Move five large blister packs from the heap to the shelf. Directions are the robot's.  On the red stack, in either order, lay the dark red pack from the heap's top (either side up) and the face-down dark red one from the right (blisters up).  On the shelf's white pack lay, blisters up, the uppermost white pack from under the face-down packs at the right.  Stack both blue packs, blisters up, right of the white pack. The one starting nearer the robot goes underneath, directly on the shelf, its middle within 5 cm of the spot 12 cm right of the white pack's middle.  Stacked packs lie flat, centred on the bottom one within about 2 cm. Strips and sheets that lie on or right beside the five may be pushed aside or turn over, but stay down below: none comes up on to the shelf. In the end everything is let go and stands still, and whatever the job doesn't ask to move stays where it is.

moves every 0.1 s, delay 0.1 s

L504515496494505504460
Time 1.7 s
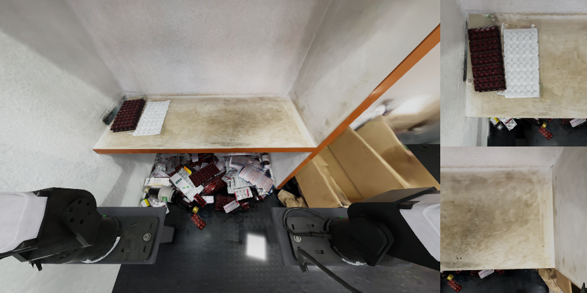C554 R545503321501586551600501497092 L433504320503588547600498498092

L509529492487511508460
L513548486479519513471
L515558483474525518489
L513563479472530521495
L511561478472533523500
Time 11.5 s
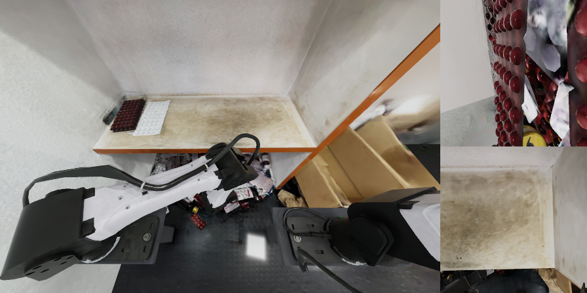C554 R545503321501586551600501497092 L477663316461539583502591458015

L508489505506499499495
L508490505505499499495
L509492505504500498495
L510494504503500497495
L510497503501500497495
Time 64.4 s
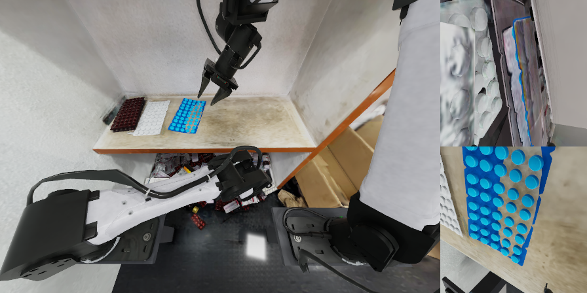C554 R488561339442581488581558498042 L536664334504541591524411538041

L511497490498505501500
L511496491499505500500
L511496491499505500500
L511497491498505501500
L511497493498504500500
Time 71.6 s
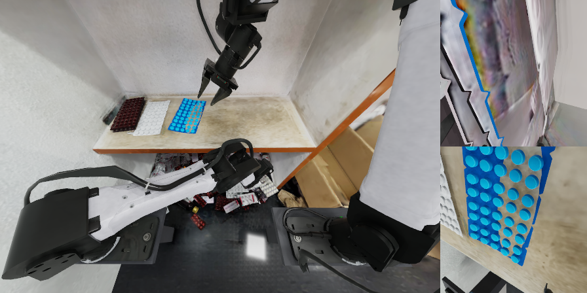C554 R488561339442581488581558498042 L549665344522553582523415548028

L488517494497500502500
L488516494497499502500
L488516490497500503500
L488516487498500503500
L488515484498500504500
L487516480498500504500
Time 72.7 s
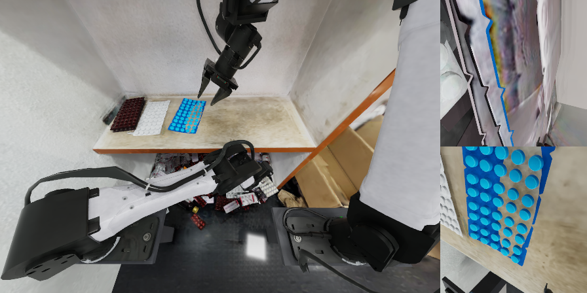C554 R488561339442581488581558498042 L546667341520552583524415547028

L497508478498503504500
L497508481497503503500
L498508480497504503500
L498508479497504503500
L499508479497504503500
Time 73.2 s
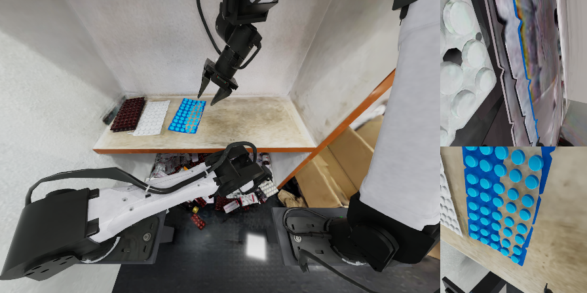C554 R488561339442581488581558498042 L545668337520552583526416547028

L499508478497504503500
L499508478496505503500
L499508479496505503500
L500508482496504503500
L500508484496504503500
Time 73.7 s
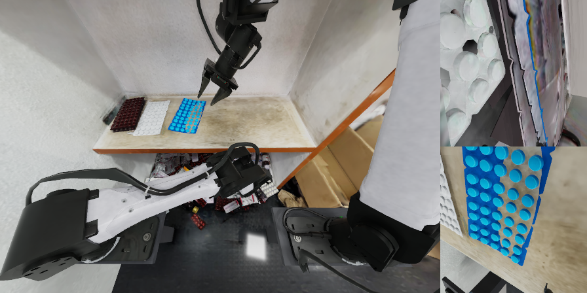C554 R488561339442581488581558498042 L545668335521552583527416546028

L501507484496504503500
L501507484496504503500
L500507485497504503500
L501506488497503501500
L499506492498502501500
L499505494
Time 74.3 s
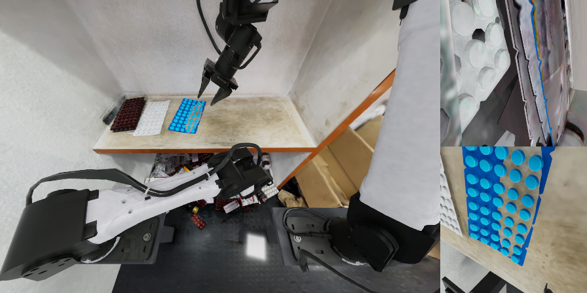C554 R488561339442581488581558498042 L545668332521553582529416546028

L499505495
L499505496
L499505497
L499505497
L499505497
L499505497
L499505497
L499504497
L499504497
L499504497
L499504498
L498504498
L498504498
L500499498
L501494499499499500500
L504489501
L506485505501498498500
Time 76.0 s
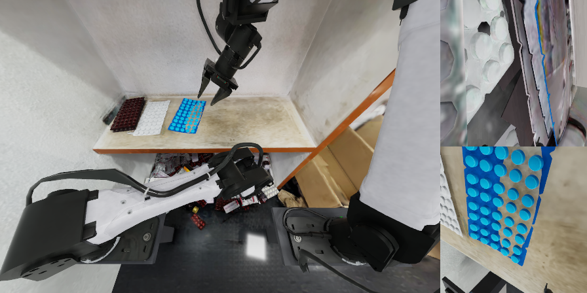C554 R488561339442581488581558498042 L545668331522554581529417547027

L511483509503498496500
L515482513505498494500
L514482513505498494500
L517483515505498494500
L516485517506498494500
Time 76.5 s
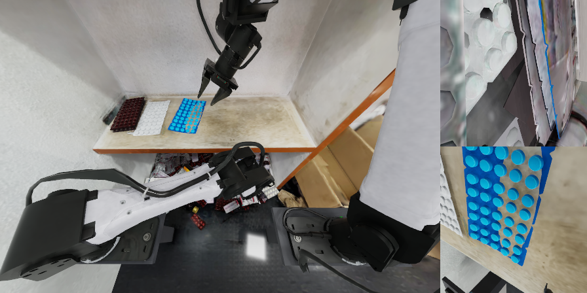C554 R488561339442581488581558498042 L547668330524556579530418549027

L515486519506498493500
L509489520507497495500
L507491520507498496500
L504493520507498497500
L501494519506498498500
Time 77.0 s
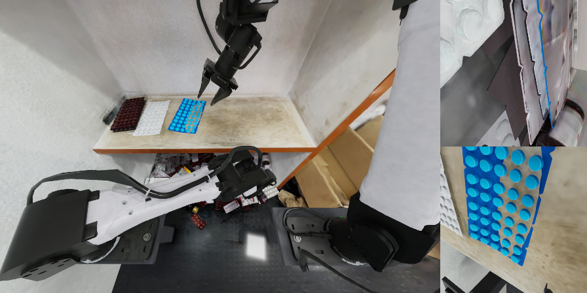C554 R488561339442581488581558498042 L553668331530554579526416547027

L499494517505498499500
L496494516505497499500
L495494516505496499500
L494494516504496499500
L494494516504496500500
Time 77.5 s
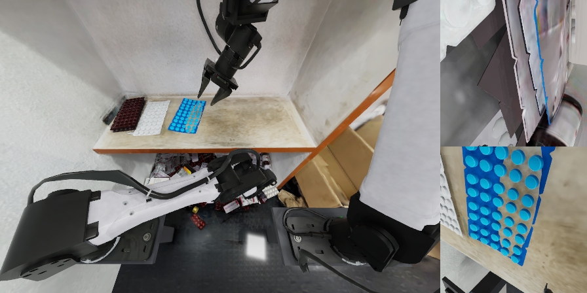C554 R488561339442581488581558498042 L554668332532552579526415546027

L494494515504496500500
L494494515504496500500
L494495512503496500500
L495495509503496500500
L497495506503497500500
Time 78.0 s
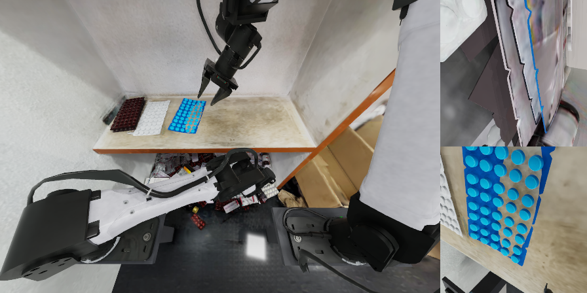C554 R488561339442581488581558498042 L554668334532551580525414545027

L498495504502497500500
L499496503
L501496503
L502496502
L503496501
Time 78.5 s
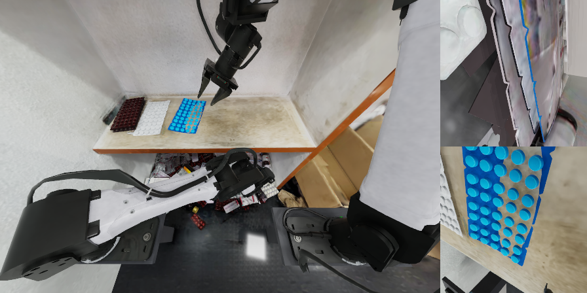C554 R488561339442581488581558498042 L552668335529550581525414544027

L504496501
L504496501
L504496501
L504496501
L504496501
L504497504
L503498507500501498500
L502500510
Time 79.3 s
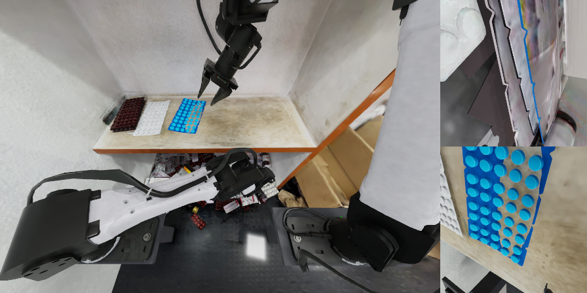C554 R488561339442581488581558498042 L552667335529550582525414544027

L499504510
L499506505
L497510501498504502500
L497512500497504502500
L497511501498504502500
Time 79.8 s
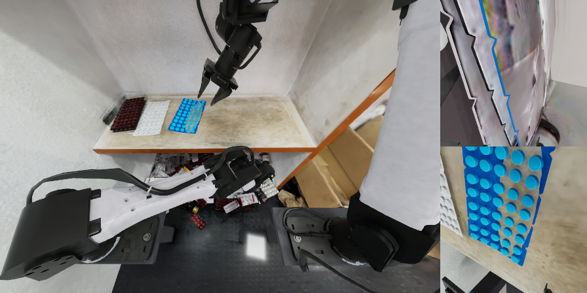C554 R488561339442581488581558498042 L553665340529548582521413544027

L497510502497503502500
L496511503497503503500
L497511501497503503500
L497511499498503502500
L496511496498503502500
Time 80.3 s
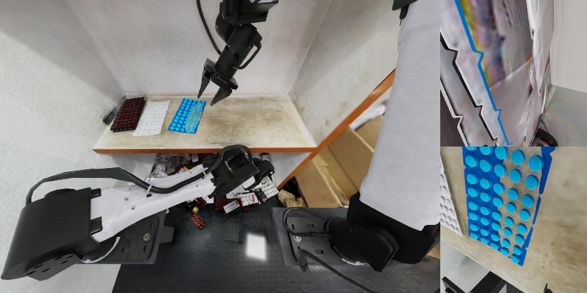C554 R488561339442581488581558498042 L554666343529549582521413545027

L496511495498503503500
L496511494498503503500
L496511494498503503500
L496510495498503502500
L496509495499503502500
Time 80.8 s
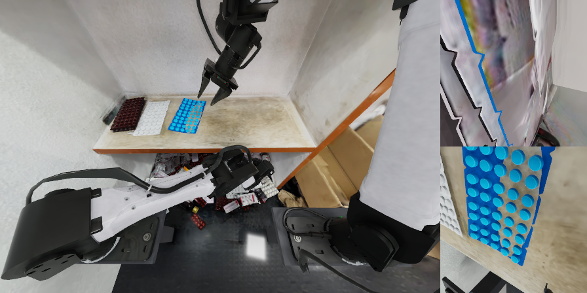C554 R488561339442581488581558498042 L554666342530550581522413545027

L497507497
L496507497
L496506497
L496506497
L496506497
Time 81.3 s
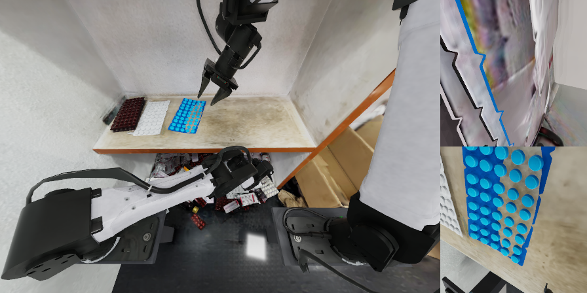C554 R488561339442581488581558498042 L554667342531550581523413544027

L496506497
L496506497
L496505497
L496505497
L496505497
L496505497
L496505498
L497505498
L497504498
L497503498
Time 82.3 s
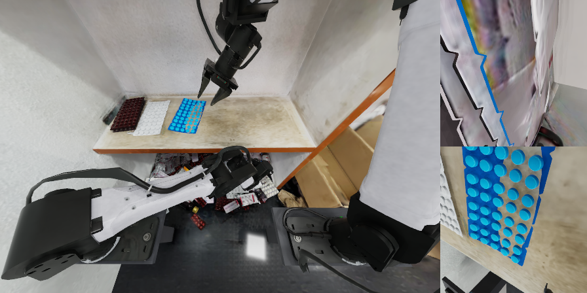C554 R488561339442581488581558498042 L554667342531549581522413544027

L497503498
L497503498
L498503498
L498503499
L498503499
L498503499
L498503498
L498503499
L498503499
L498502499
L498502499
L498502499
L499502499
L499502499
L498502499
L498503500498499502500
L498503502498498503500
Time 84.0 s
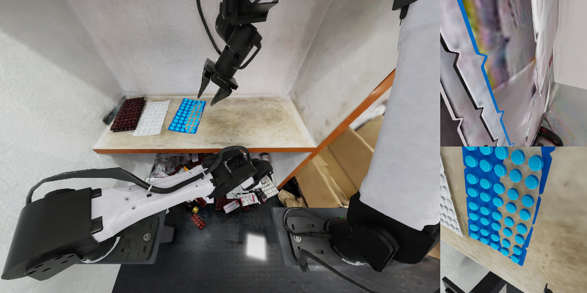C554 R488561339442581488581558498042 L554667342532549581522413544027

L498503504497498504500
L498503505497497504500
L497503504498498503500
L497503502
L496503502
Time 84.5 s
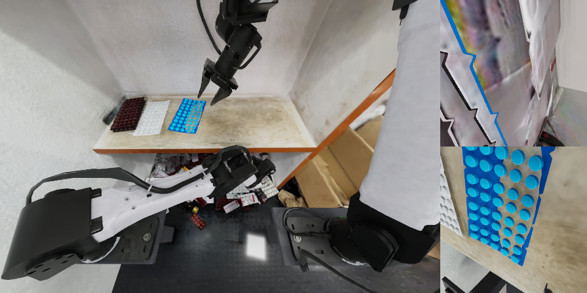C554 R488561339442581488581558498042 L554667343528553580526415547027

L496503502
L496503502
L496503502
L496503502
L496503502
L496503502
L496503502
L496503502
L496503502
L496503502
L496503502
L496503502
L496494499500500502506
L497485497501502504506
L499482497504505510500
L504480500507509515500
L509479503509511518500
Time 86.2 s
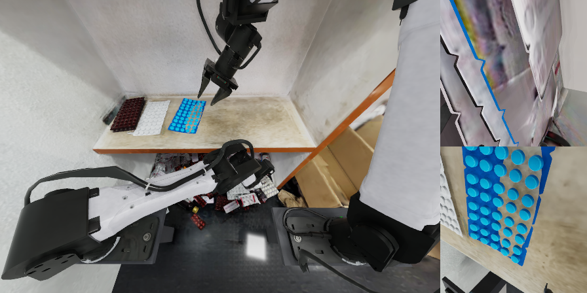C554 R488561339442581488581558498042 L551666341526555579533418547032

L509478505510512520500
L509478507511512521500
L509478508512511521500
L508478509512511522500
L508478511512511522500
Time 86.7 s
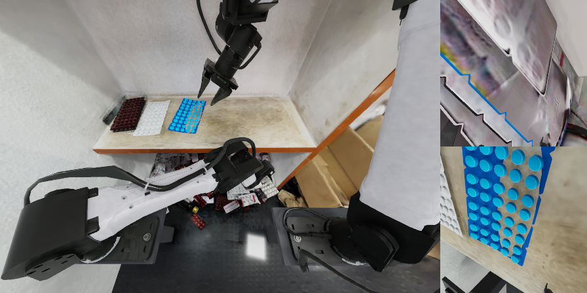C554 R488561339442581488581558498042 L549667340523558579562429534032

L510476514513511520500
L511474515513510519500
L511474516514510519500
L512474516514509519500
L512475517513509519500
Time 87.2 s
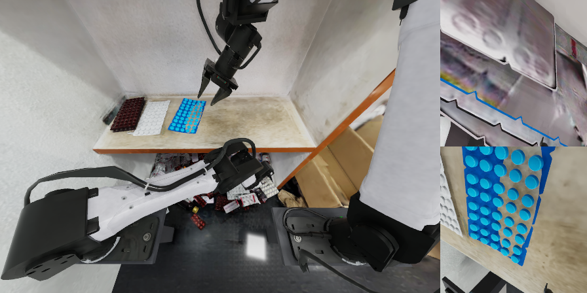C554 R488561339442581488581558498042 L546669340518559579585451518032

L512475517513509519500
L511475517512510519500
L510475517512509519500
L510474517512509519500
L509474518512509519500
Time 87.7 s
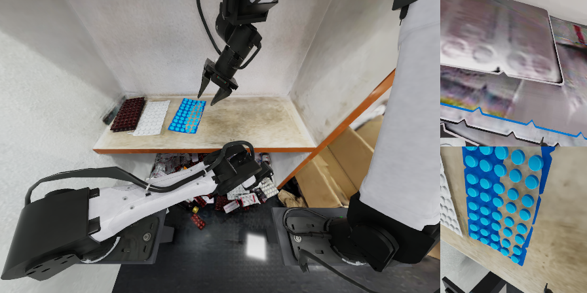C554 R488561339442581488581558498042 L543670340512559580598478501032

L509474518511508518500
L509474519511508518500
L510475518510505511500
L511476517508502505500
L512477516507499500500
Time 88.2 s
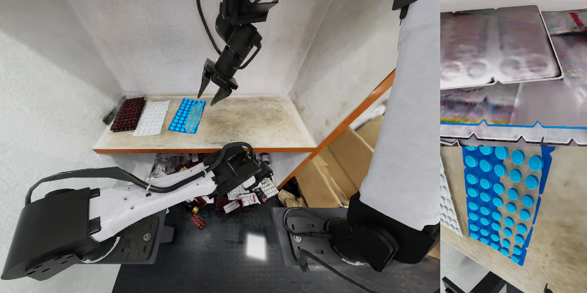C554 R488561339442581488581558498042 L541670341508557582599503487033

L513477516507498498500
L513477516507498497500
L513477515507498496500
L512478514506498496500
L512480513505498495500
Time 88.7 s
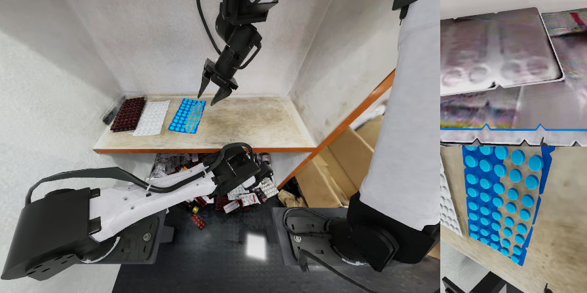C554 R488561339442581488581558498042 L541670342507556582599508486033

L513480511505498495500
L513482508504498495500
L511485506503499496500
L510488504502500496500
L509490503501500497500
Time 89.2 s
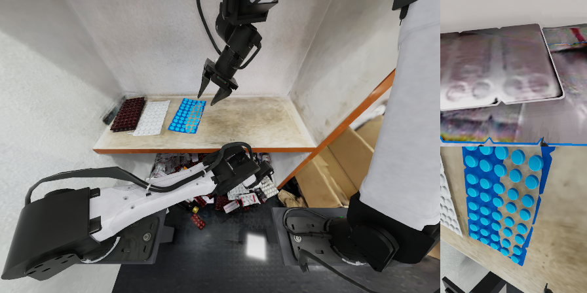C554 R488561339442581488581558498042 L541667344506554584599507488033

L508491503
L508492502
L507492502
L507492502
L506494502
L503497500
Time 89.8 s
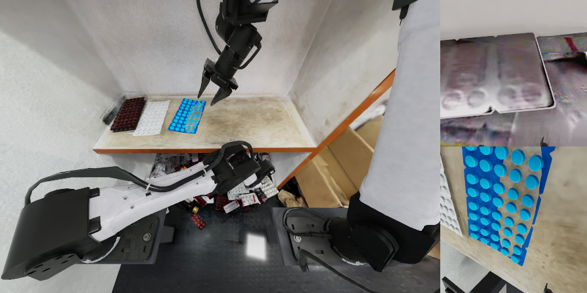C554 R488561339442581488581558498042 L543665345507553585599505489033

hold
L499503499
L499503499
L499502499
hold
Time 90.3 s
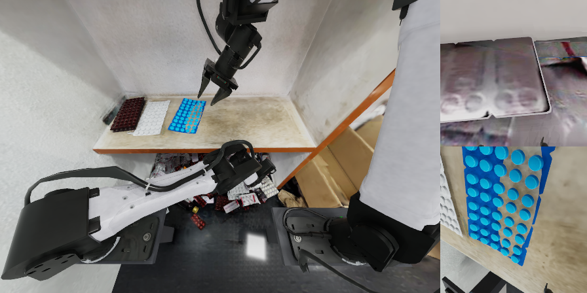C554 R488561339442581488581558498042 L543665345507553585599505489033

hold
L499502499
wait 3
L500505502
L500509504499500500500
L500514503497499501500
L491527498494499503500
L483531494494499503500
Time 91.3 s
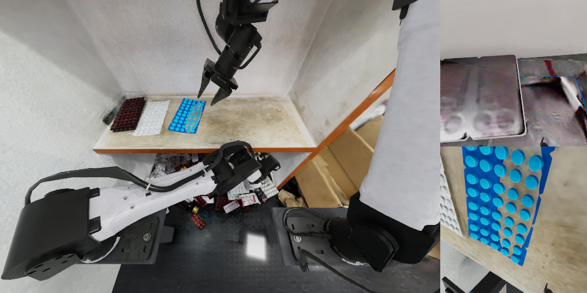C554 R488561339442581488581558498042 L549661348508552585599502489033

L481529493495499503500
L483523494496499503500
L486519495497500502500
L485518491497501502500
L484519487497502503500
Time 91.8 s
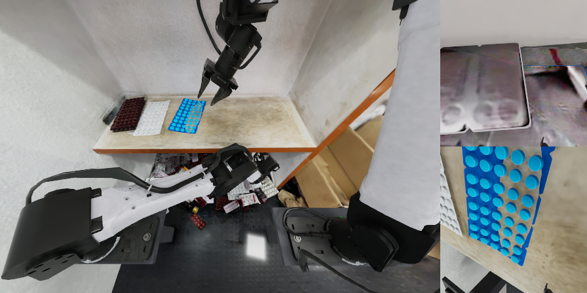C554 R488561339442581488581558498042 L548664347508554584599502489033

L483519483497502504500
L491509485498502502500
L493507483497502503500
L494507482497501503500
L500502486
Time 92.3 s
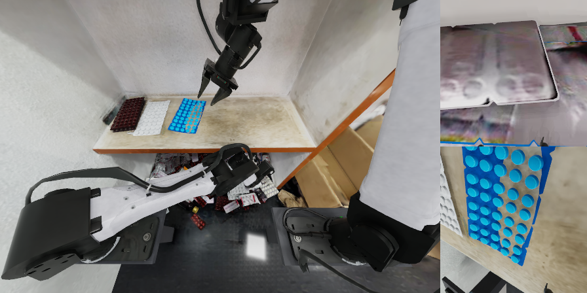C554 R488561339442581488581558498042 L542669344507556583599503489033

L501502485
L501500486
L504497488
L504497487
L504497487
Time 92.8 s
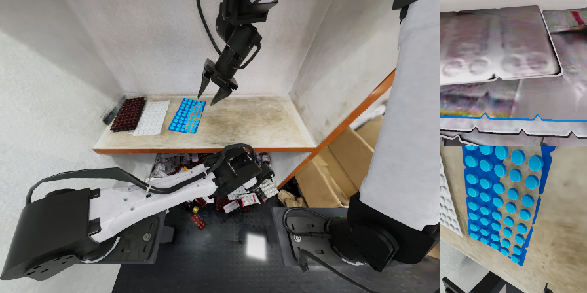C554 R488561339442581488581558498042 L541670340507557582599504489033

L503497487
L504496491
L505493496
L505493498
L504493498
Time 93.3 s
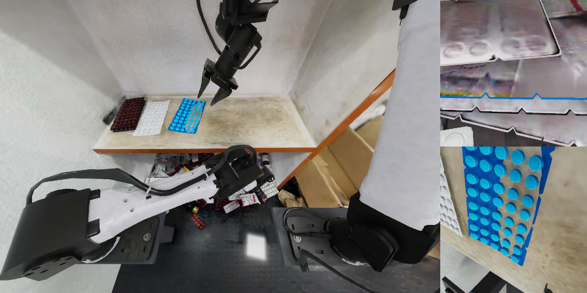C554 R488561339442581488581558498042 L541671337507558581599504488033

L505493498
L505493498
L505493499
L504493500
L503495501
L501497501
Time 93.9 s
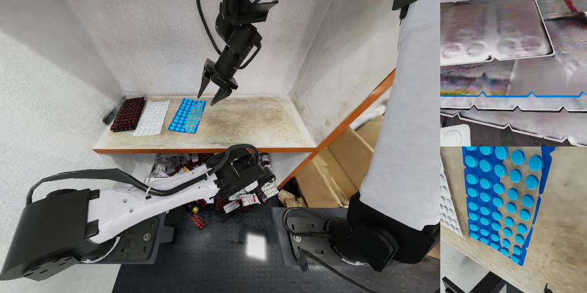C554 R488561339442581488581558498042 L542670336507558581599504488033

hold
hold
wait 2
L502493502501501501500
L504486504503501501500
L507485511504502502500
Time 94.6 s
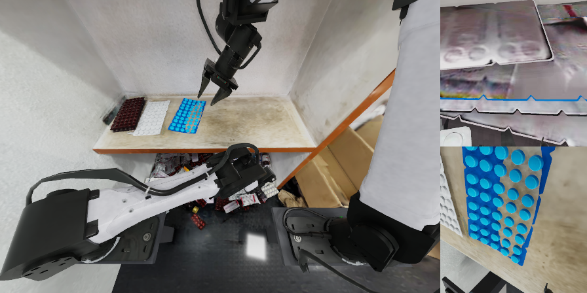C554 R488561339442581488581558498042 L542668336507557582599504488033

L509487517504502503500
L508494522503502504500
L509498525503502503500
L500508524501502504500
L485523518498501507500
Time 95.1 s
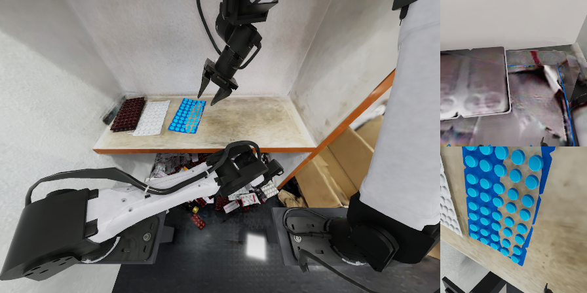C554 R488561339442581488581558498042 L552658344512550586599501486033

L477533508496502509500
L479535503495503508500
L484532502494503507500
L486528502494503505500
L486524501496502504500
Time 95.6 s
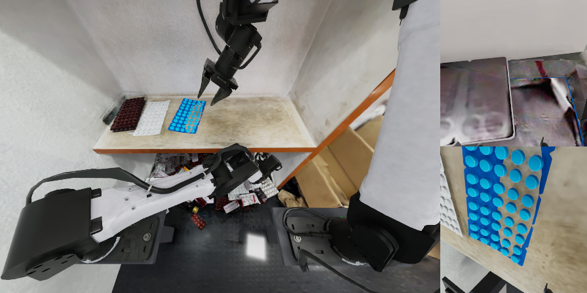C554 R488561339442581488581558498042 L551661348510551585599505486033

L485524499496502504500
L484527495495503505500
L483531493493503505500
L482533491492503506500
L482534491491503505500
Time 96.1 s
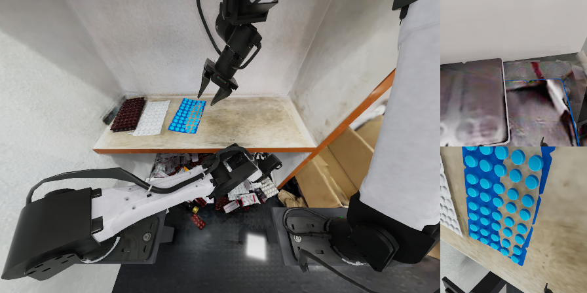C554 R488561339442581488581558498042 L552662349511553584599505484033

L483530493493503504500
L483528494494502503500
L482527495495501504500
L481527495495501504500
L481526495495501504500
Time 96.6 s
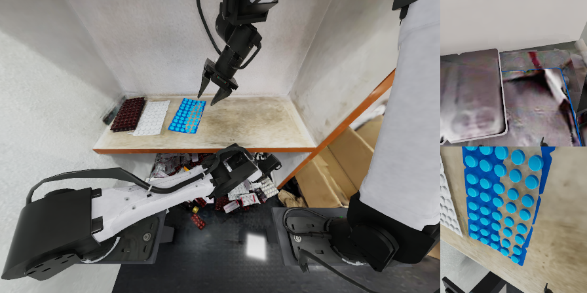C554 R488561339442581488581558498042 L552663348512555582598505482033

L481526495495501504500
L483523496496500504500
L489516496498500503500
L495509497
L494510497
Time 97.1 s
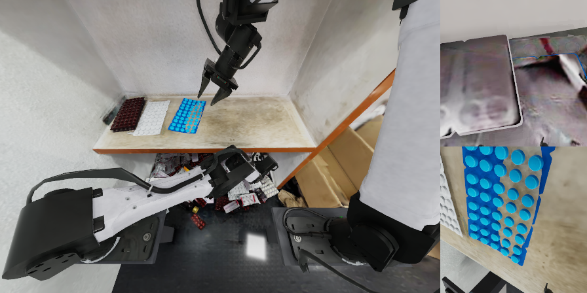C554 R488561339442581488581558498042 L549667348511557581598506482033

L494509496
L493509496
L493509496
L493509496
L494509496
L493509496
L494509496
L494509496
L493509492
L493509488
L492509484
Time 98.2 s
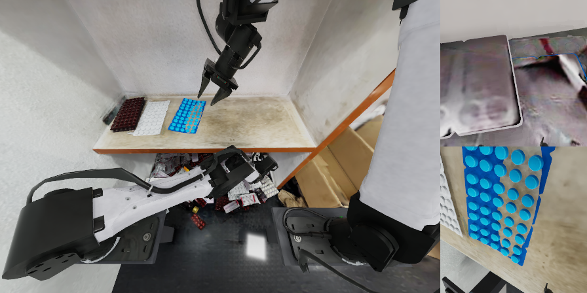C554 R488561339442581488581558498042 L549667348512557582598505482033

L493507481498500503500
L495505479498500503500
L496505477498501503500
L499504481497501502500
L501504481497502502500
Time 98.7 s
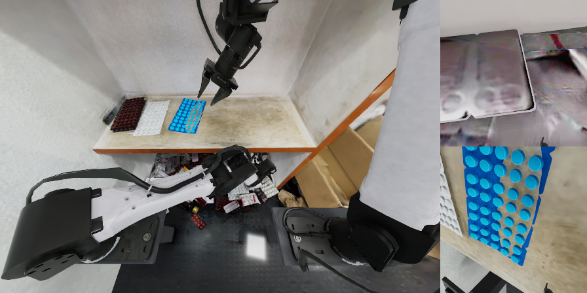C554 R488561339442581488581558498042 L545668344510555583599505485033

L504500484497502501500
L506499483497502501500
L507499482497503500500
L508499481497503500500
L509498482497503500500
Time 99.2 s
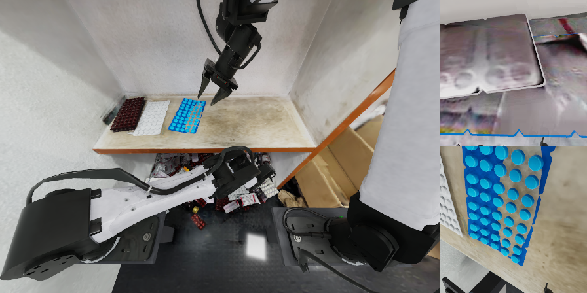C554 R488561339442581488581558498042 L543669341508555583599507486033

L513495487497503499500
L514494489497504499500
L515494490497504498500
L515494490497504498500
L515494491497504498500
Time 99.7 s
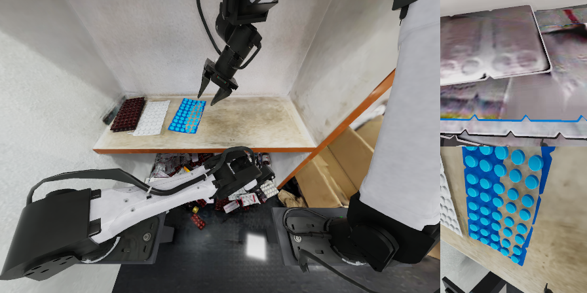C554 R488561339442581488581558498042 L542670339507555583599508487033

L516494491497504498500
L516494491497504498500
L516494491497504498500
L515494491497504498500
L516494491497504498500
L516494491497504498500
L515495492497504498500
L516492495498503497500
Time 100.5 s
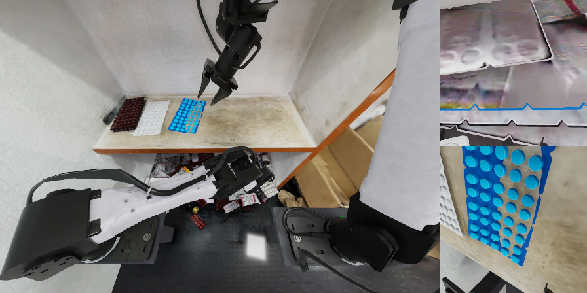C554 R488561339442581488581558498042 L541671338507557582598509485033

L515491496499503498500
L516491496499503498500
L515486496499503497500
L514481496500502497500
L513478500500502496500
L514475504501502495500
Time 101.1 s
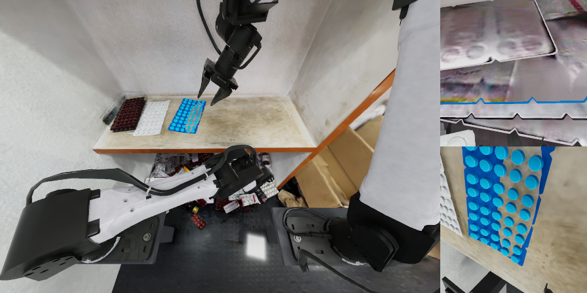C554 R488561339442581488581558498042 L540671337507558582598510485033

L514476509501502495500
L516476512502502495500
L517476515502502494500
L517476515502501495500
L517476515502500495500
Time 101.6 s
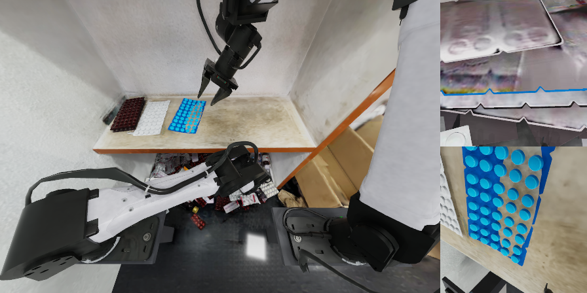C554 R488561339442581488581558498042 L538671335509558581598509482033

L517476515502500495500
L517476515502500495500
L517476515502500495500
L517476515502500495500
L517477514503499495500
L517477512504499496500
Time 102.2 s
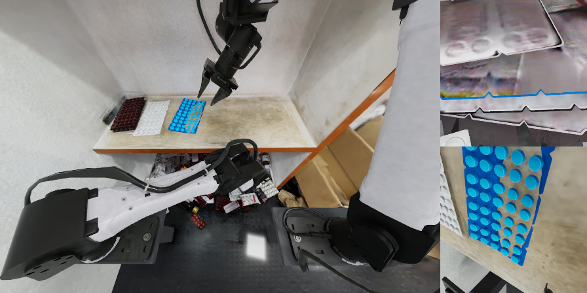C554 R488561339442581488581558498042 L538671336511560579598508481033

L517478510504499496500
L516479509504499496500
L512483507504499497500
L506491504503499498500
L501497501
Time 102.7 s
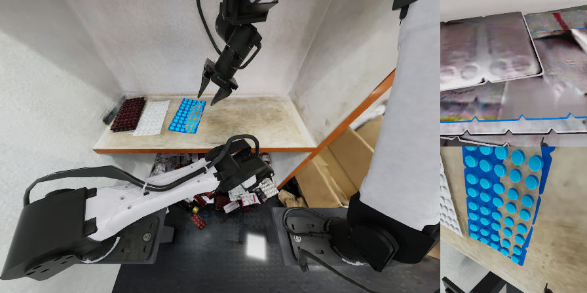C554 R488561339442581488581558498042 L542666339513558580598505481033

hold
hold
hold
hold
hold
